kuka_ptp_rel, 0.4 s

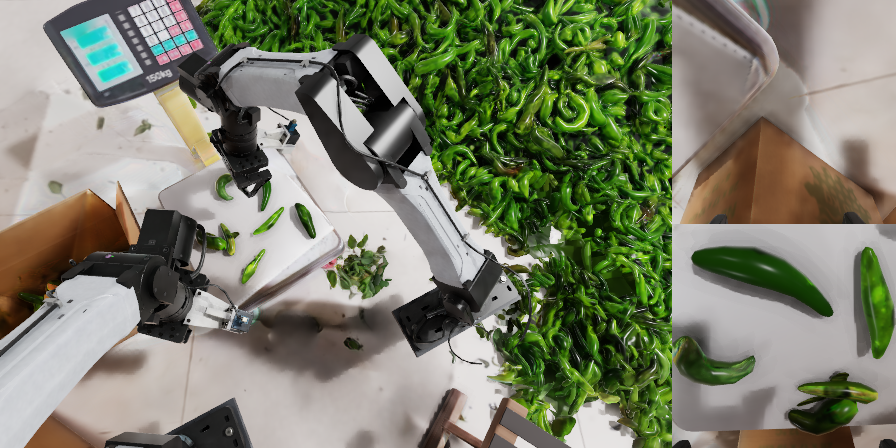R joints 26 134 106 -58 -14 112, 401 -14 205, -4 25 -97, -100 -7 3, 82. L joints -31 84 41 -46 -10 100, 201 164 211, 11 14 -98, -75 66 2, 52. Camera -1 -19 830, 34 -17 -93, -46 -89 -1

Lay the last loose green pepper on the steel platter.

R: PTP_REL {A1 -0.17, A2 -0.06, A3 -0.11, A4 0.03, A5 -0.02, A6 -0.17}
R: GRIP(82.2)
L: GRIP(53.3)
